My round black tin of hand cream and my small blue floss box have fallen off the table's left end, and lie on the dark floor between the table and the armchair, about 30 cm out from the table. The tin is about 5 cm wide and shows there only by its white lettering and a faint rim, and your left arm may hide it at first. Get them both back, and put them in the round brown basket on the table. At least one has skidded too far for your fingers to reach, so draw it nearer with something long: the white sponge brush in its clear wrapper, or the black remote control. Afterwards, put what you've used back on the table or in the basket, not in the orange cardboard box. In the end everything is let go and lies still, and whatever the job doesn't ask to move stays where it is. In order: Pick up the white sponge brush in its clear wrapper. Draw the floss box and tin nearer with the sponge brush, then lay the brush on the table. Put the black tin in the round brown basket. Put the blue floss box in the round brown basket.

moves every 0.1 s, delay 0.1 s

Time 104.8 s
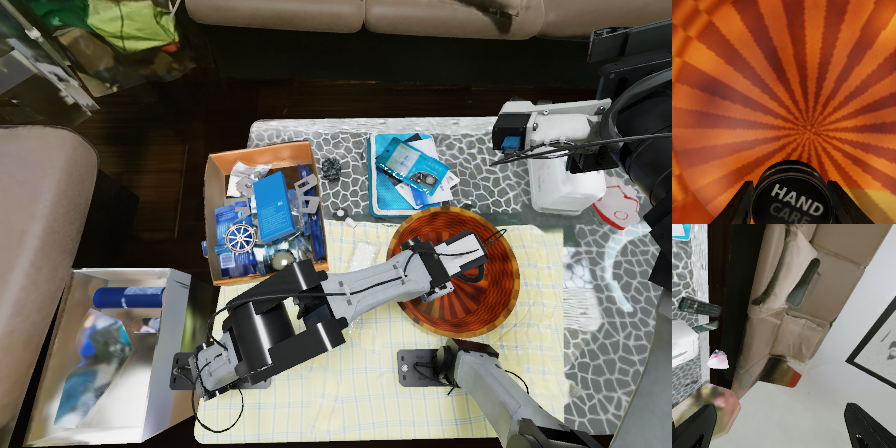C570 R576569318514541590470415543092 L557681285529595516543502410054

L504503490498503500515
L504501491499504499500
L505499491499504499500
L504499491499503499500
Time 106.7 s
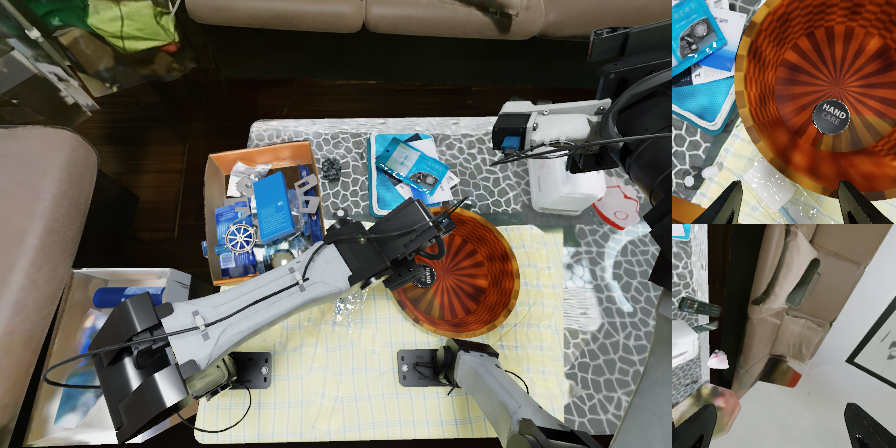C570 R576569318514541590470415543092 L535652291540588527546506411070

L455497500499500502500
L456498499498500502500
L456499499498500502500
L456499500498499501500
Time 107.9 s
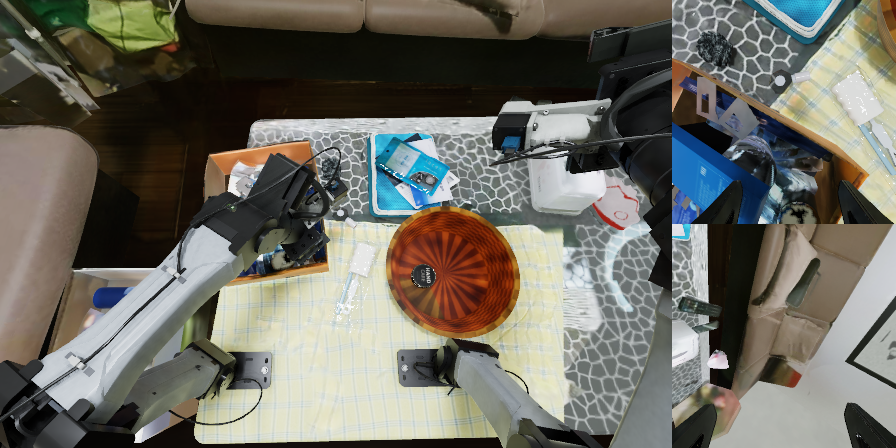C570 R576569318514541590470415543092 L490650302526592530562508422070

L462502498498500500500
L463502498498500500500
L463502498498500500500
L464502499498500500500
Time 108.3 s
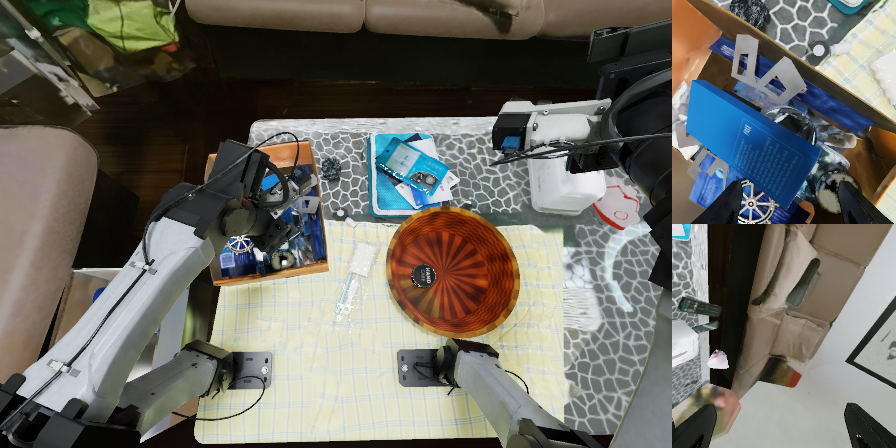C570 R576569318514541590470415543092 L473650306521593529569507428070

L465501500499500500500
L466500502499500500500
L466499504499500500500
L467498506499500500500
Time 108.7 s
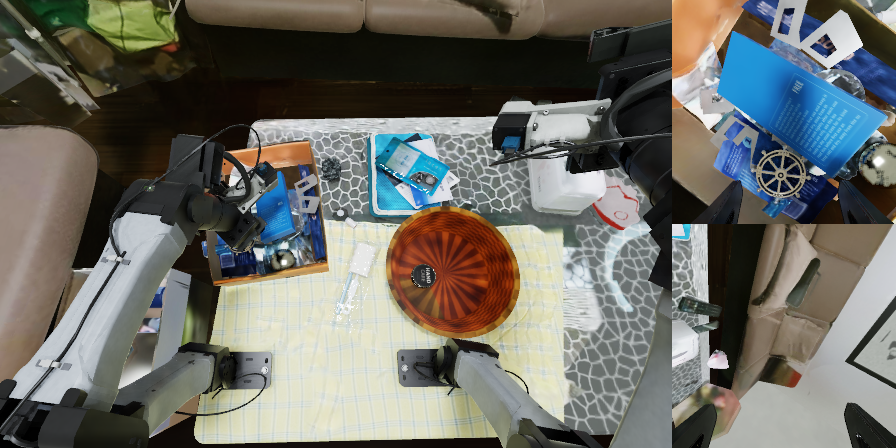C570 R576569318514541590470415543092 L458652307516595528574507433070

L467496509500499500500
L467495510501499500500
L467495510501499499500
L466497510501500499500
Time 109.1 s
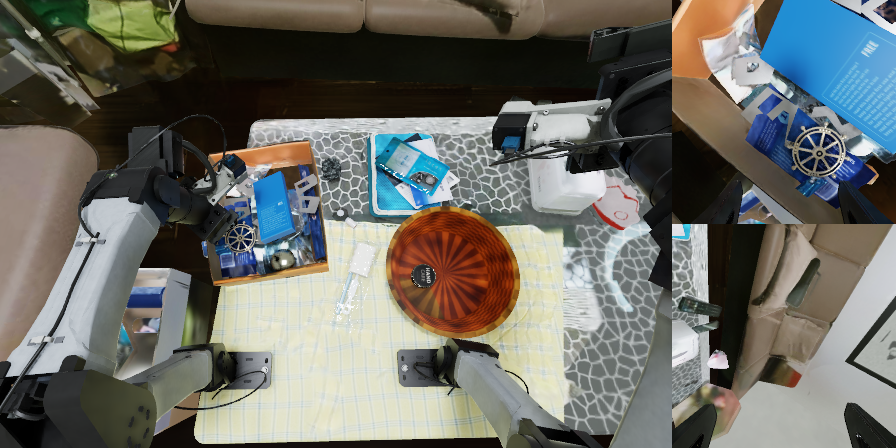C570 R576569318514541590470415543092 L445652309512596527578507438070

L466498510500500500500
L467499510500500500500
L468503511501501500500
L468506511501501500500
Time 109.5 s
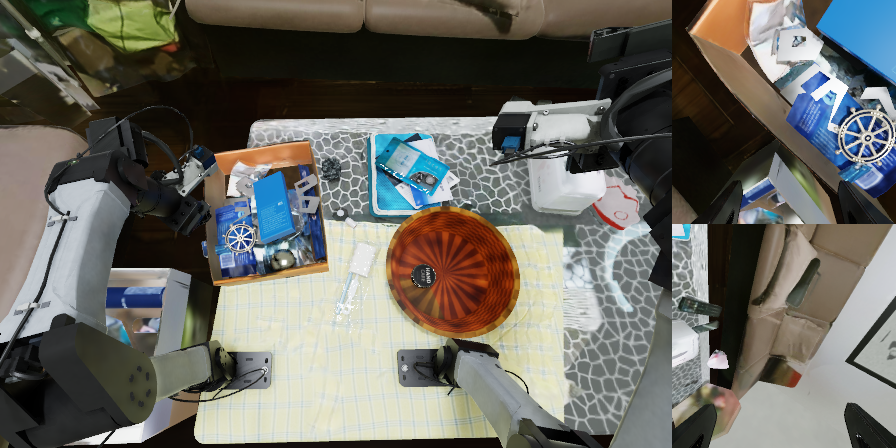C570 R576569318514541590470415543092 L431653313509596525582507443070

L468509512501501500500
L470513514502503500500
L471517514502504500500
L474520513502505499500
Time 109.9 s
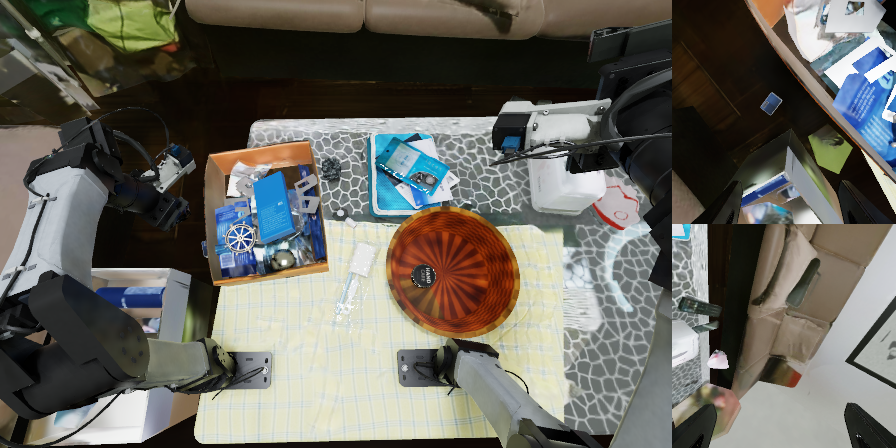C570 R576569318514541590470415543092 L417659316507597523583507445070

L478524513502506499500
L481527512502507498500
L485529511502508498500
L488532511502509498500
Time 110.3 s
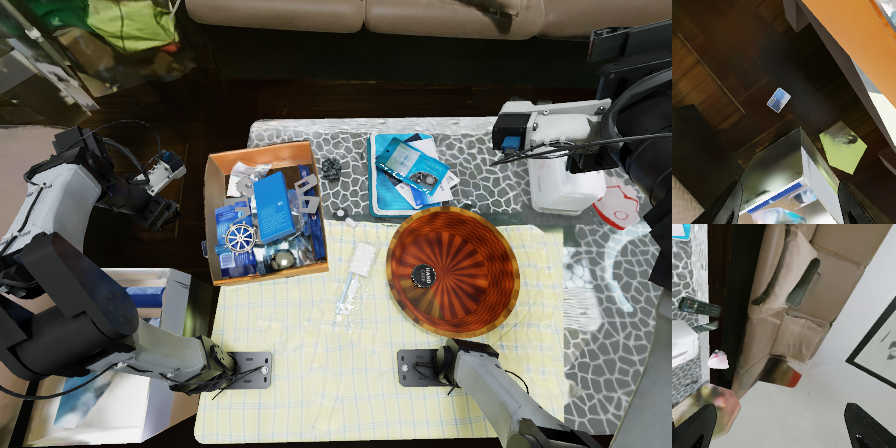C570 R576569318514541590470415543092 L409669318507597521582507443070

L492534510503511497500
L495536508502511497500
L498539506502511496522
L502541504501512495522
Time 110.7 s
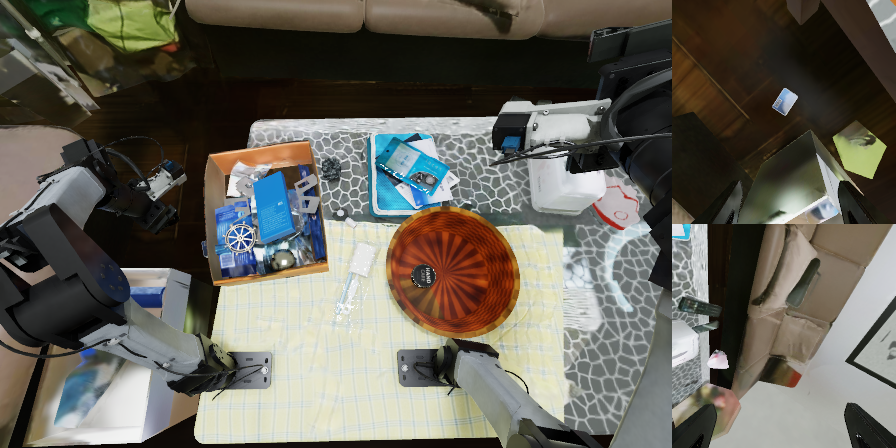C570 R576569318514541590470415543092 L403681321508597522578507438076

L504542502500512495510
L505543501500512495500
L505542502501512495500
L504541502501512495500
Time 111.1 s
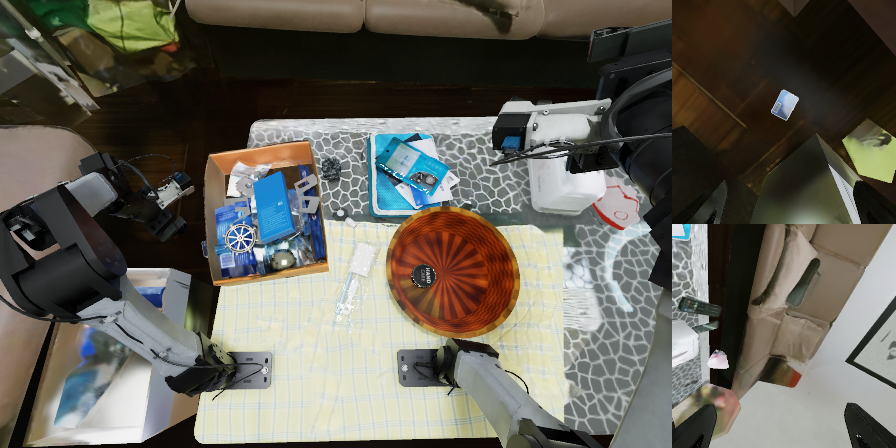C570 R576569318514541590470415543092 L402697323512597519571504430091

L503540504502512495500
L501539507503512496500
L500537509504512496500
L501537508503512496500
